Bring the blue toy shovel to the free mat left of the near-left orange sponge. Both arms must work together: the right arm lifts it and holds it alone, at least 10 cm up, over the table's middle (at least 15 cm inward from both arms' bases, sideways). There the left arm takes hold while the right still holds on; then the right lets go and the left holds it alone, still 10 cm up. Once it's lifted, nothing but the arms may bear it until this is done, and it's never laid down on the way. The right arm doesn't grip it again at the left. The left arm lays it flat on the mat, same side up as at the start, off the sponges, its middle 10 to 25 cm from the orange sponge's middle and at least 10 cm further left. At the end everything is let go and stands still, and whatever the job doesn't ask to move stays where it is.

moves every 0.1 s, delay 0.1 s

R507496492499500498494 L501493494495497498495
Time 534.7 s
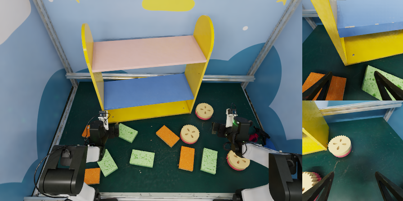C552 R599710374502559581600503496092 L448713376504549587600497497093

R514493484497501497494 L502486488490494497495
R521488475496501495488 L503474483486490495491
R525483471496501495492 L504464483484488494493
R524486467494500494488 L502468478480486493490
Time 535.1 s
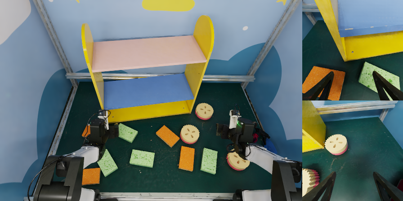C552 R605706369507560580600499492079 L450705373502556583600493502083

R522491465492499495492 L500478470475484493493
R521495463491498495488 L499484465472484493490
R521497462490498495492 L499484462472484493493
R520498462491497495489 L498480462473484493490
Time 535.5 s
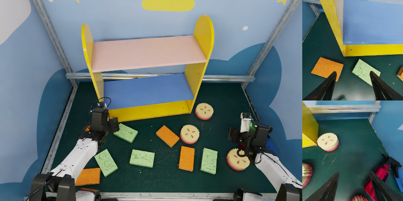C552 R615701358514563576599491488065 L451696368498572569598487516070

R519498463491497496493 L499478460474484494493
R518499464492496496491 L500477461475484494491
R518500465492496496495 L500480462475485495494
R518500466493495496493 L498489465477487496494
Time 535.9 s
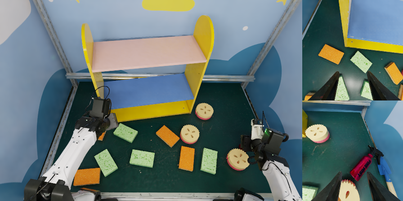C552 R625701347521568571598485486053 L453686361496584554594484531059

R518501467493495496500 L497493469480489498500
R517502469494495496495 L497498475486493499500
R516502470495494496500 L498499482490496500500
R516504472496494496500 L499499488494497500500
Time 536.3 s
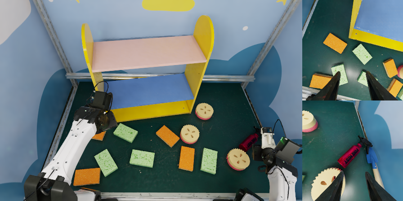C552 R635702333527572564596478484047 L452685354494591540591488540056

R516506472496493496500 L499497492496498500500
R515508474496493496500 L500496495
R513511475496493497500 L500496497
R510512479497492497500 L500496498
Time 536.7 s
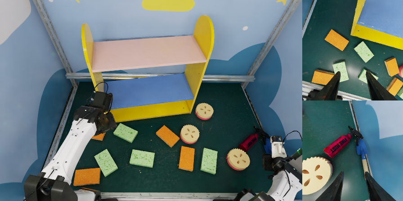C552 R643703324533573560594471484047 L452684353494592538590489542056

R508513481498492498500 L500498498
R505512486499493499500
R504508489500493499500
R503506493501494499500
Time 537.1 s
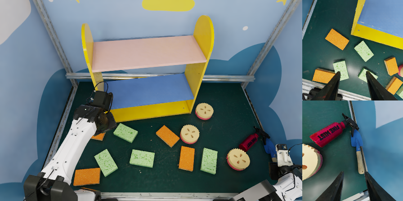C552 R648709316533576556594469486047 L452684353494593537590489542056

R503503495502494498500
R502502498502495499500
R501502499502495500500
R500501500502496500500
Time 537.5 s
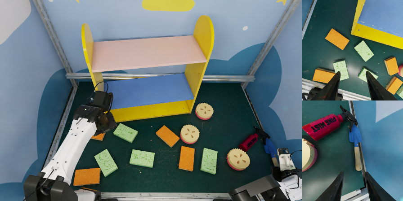C552 R650710314534576555594467488047 L452684353494593537590489542056

R500500500503496500500
R501499500503497500500
R501500500503497500500
R500500500503497500500
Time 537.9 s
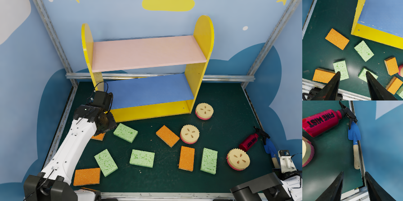C552 R651711312534576555593466489047 L452684353494593537590489542056

R500500501503497500500
R500500501503497501500
R500501501503497501500
R499499502504497501500
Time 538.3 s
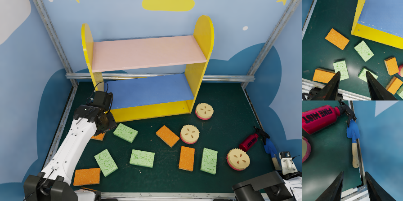C552 R653712310535577554593465490047 L452684353494593537590489542056

R498497504504497501500
R497497505504497501500
R496497505504498501500
R496497505504498501500
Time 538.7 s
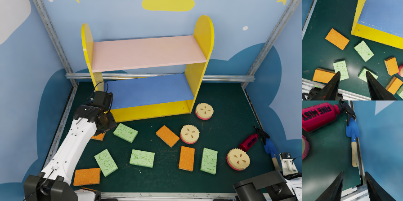C552 R653712310535576554593464490047 L452684353494593537590489542056

R496497505504498502500
R496498505503498501500
R497498503502499501500
R498499502
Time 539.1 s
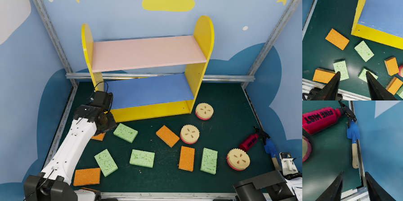C552 R653711311534575557593465491047 L452684353494593537590489542056

hold
hold
hold
R504508502500500499492
R508516505500500498492
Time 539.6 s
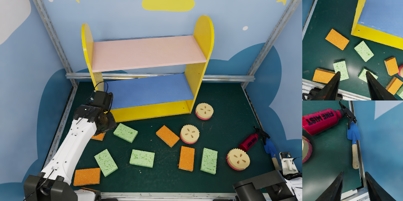C552 R653711311534575557593465491044 L452684353494592538590489542056

R512521507500500497495
R514521508500501495500
R517514507500501493500
R518511506499502492500
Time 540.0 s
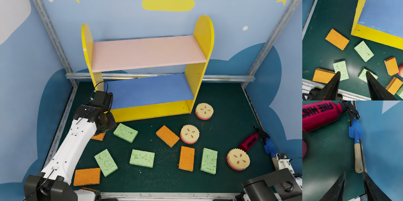C552 R654719313533574558593465492039 L452684353494592538590489542056

R518508504499503493500
R516508502498503494500
R514508500498504495500
R512508500498503495500
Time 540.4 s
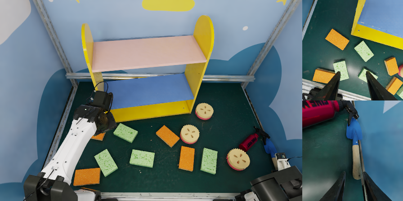C552 R657721315536572559592461492039 L452684353494592538590489542056

R510508500498503496500
R510508500498503496500
R510507500498503496500
R510508499497503496500
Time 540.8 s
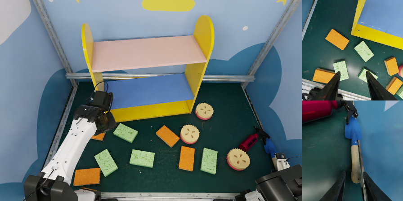C552 R658723316537572559591459492039 L452684353494592538590489542056

R510508499497503496500
R510508499498503497500
R508506498498504497500
R507504498498504498500
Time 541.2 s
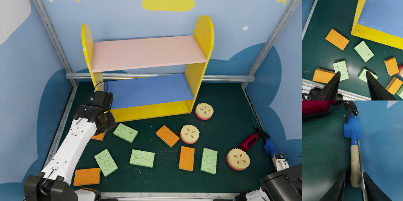C552 R659725317538571559590458492039 L452684353494592538590489542056

R506502498498503498500
R506503497498503498500
R505503497497503499500
R505503497497503499500
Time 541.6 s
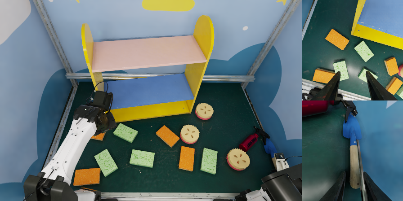C552 R660725317539571559590457492039 L452684353494592538590489542056

R504503497498503499500
R503503497
R501503497498502500462
R499503498499501501462
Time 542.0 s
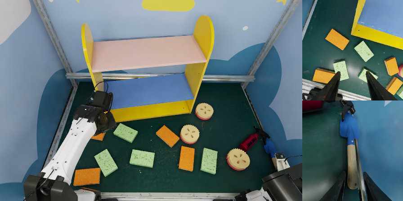C552 R661725316542571557589455490025 L452684353494592538590489542056

R498502499499500501477
R498502499500500501477
R498502499500500501477
R498502499
R498502499
R498502500
R498502500
R498502499
R498502500
R498502500
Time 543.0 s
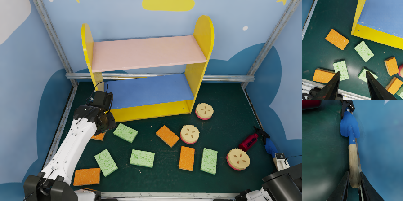C552 R661725316542571557589455490025 L452684353494592538590489542056

R498502500
R498501500
R498501500
R498501500
R498501499
R498501499
R498501500
R498501500
R498501500
R498501500
R498501500
R498501500
R498501499
R498501500
R498501500
R498501499
R498501500
R498501500
R497499492499501501490
R496497484498503501490
R494495478497505500490
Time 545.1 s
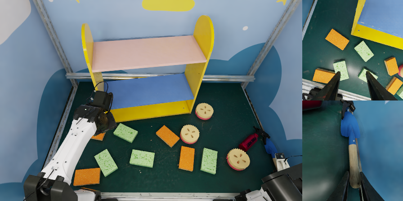C552 R659725314541573555590458489025 L452684353494592538590489542056

R496494475497505498490
R499491475496505496490
R503489475496504495490
R504482478496503494490
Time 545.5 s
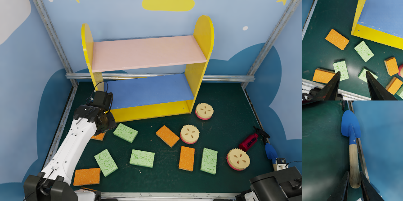C552 R656725307541576551591462483025 L452684353494592538590489542056

R505474481496502492490
R505461490498500491490
R507449498500498490490
R513452502501498489490
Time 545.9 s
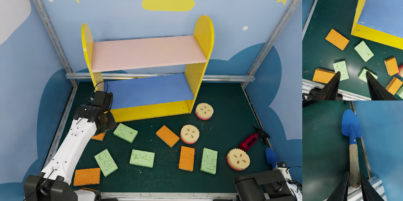C552 R651720302541578547591464481025 L452684353494592538590489542056

R511449507504498489490
R506449511506497490490
R506446514507497489490
R503446523508496488490
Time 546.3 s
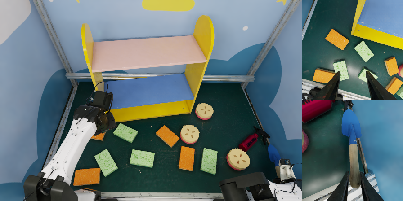C552 R649710302542577548591463480024 L452684353494592538590489542056

R497451532508493488490
R493458539508492488490
R495461539507493486490
R498464540507495484490
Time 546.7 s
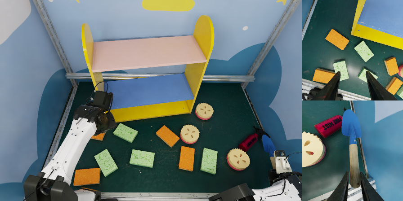C552 R641704313537574556592462489024 L452684353494592538590489542056

R499466540507497484490
R500466541508498484490
R502466541510499483490
R501465541512499483490
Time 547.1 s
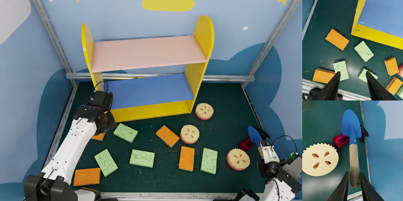C552 R631703324531574559591460502024 L452684353494592538590489542056

R498463542514499482490
R493462541515498483490
R489461540517497484490
R486460537519498485490
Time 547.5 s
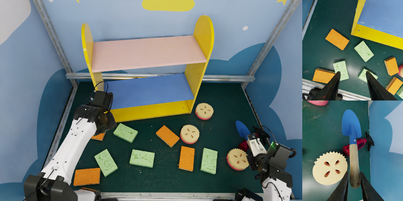C552 R622702331529573561588454512024 L452684353494592538590489542056

R483460536520498486490
R479460535521498487490
R477459534522498489490
R474459531523498491490
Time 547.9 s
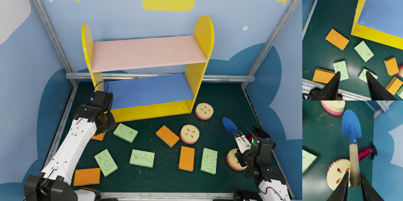C552 R610702336527570566582447522024 L452684353494592538590489542056

R472459530523498492490
R470460528524499494490
R468461527523499496490
R466461526524500497490 L512499500499499497500
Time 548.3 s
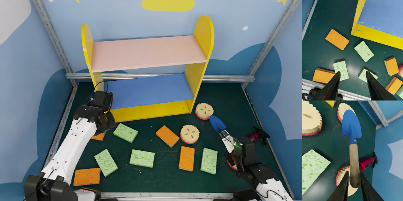C552 R596701339523564573573439531024 L452684353494592538590489542056

R464461525524500499490 L524498500498499494500
R462460524524499501490 L538497500497498491500
R460459523524499503490 L544497501496496488500
R458458522524499504490 L547498500495495487500
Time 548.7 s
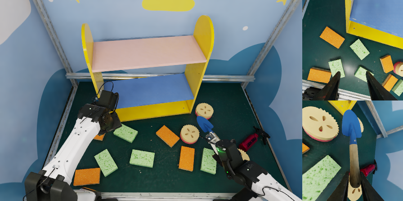C552 R585701340520561577565433536024 L462683353499593537590484541056

R454457522524499506490 L547499499494494486500
R452454521524499508490 L547498498493493486500
R449452522525499510490 L547498498493493486500
R447453520524498511490 L547498498493493486500
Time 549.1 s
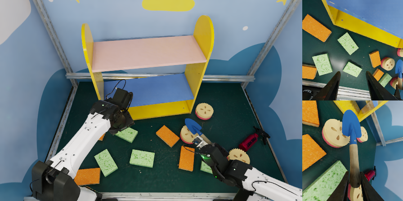C552 R573703340516556581555427540024 L477681353509594534586475545056

R446453519523498512490 L548498498492493486500
R445454518522498512490 L548498498492494486500
R444455517521498512490 L548498498492494486500
R446457516520498513490 L545499498493494486500
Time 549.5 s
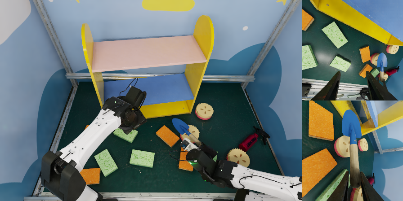C552 R559701340510550586549422540024 L491680353519593530580468550056

R449458515519498513490 L543498499494494487500
R455458515517499513490 L538498501495495488500
R458459514516499513490 L534497502495496489500
R463459514516500513490 L528498502496497491500
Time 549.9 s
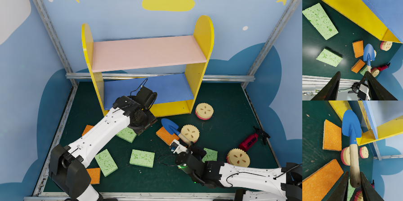C552 R548700341504547588546420540024 L502680352527593527575462555056

R466461513515500512490 L525498502497497492500
R470462512514500512490 L522499501497498493500
R472462512514501512490 L520499502497498494500
R474462512513501513490 L518499502498499495500
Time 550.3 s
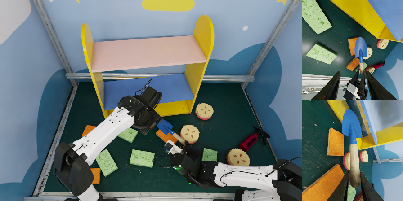C552 R543700341501544590543419539024 L507680352531592526571460558056

R475463512513501513490 L517499502498499495500
R476463512512501513490 L515499501498500495500
R475463511512501513490 L515499502498500495500
R475463511512502513490 L515499502498500496500
